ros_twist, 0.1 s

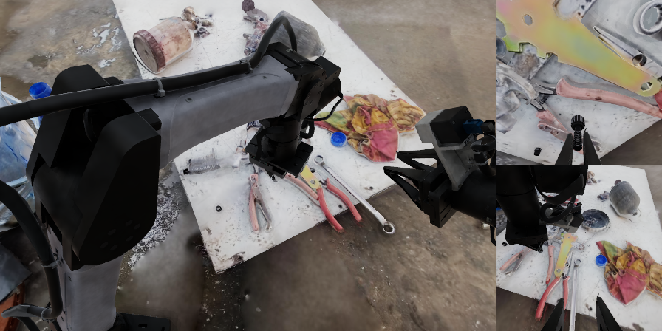R 278 -189 168, 61 61 -50, 73 -69 6, 28. L 303 -7 53, -6 2 -100, -41 -91 0, 9. Camera 54 -7 562, 46 10 -88, 11 -99 -5

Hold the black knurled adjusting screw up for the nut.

right_twist: {linear: {x: -0.037, y: 0.195, z: -0.059}, angular: {x: 0.51, y: -0.47, z: 0.21}}
right_gripper: {position: 0.028}
left_twist: {linear: {x: 0.003, y: 0.018, z: 0.106}, angular: {x: -0.74, y: 0.50, z: 0.01}}
left_gripper: {position: 0.002}
